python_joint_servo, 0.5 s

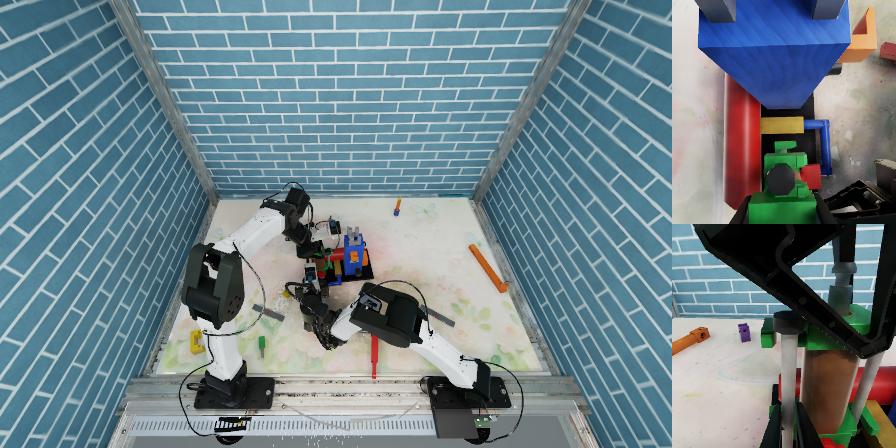R joints 67 141 72 69 62 2, 338 120 80, 99 10 -2, 10 -99 -1, 7. L joints -21 109 90 -55 26 58, 369 86 139, 8 -50 -86, -99 -13 -1, 36. Camera -123 35 861, 64 0 -77, 0 -100 -1
right.servo_j([1.176, 2.463, 1.253, 1.206, 1.074, 0.027])
right.gripper.move(0.007)
left.servo_j([-0.358, 1.911, 1.577, -0.952, 0.456, 1.020])
left.gripper.move(0.036)

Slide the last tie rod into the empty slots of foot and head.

right.servo_j([1.171, 2.477, 1.278, 1.195, 1.078, 0.022])
right.gripper.move(0.000)
left.servo_j([-0.361, 1.919, 1.577, -0.963, 0.444, 1.020])
left.gripper.move(0.000)
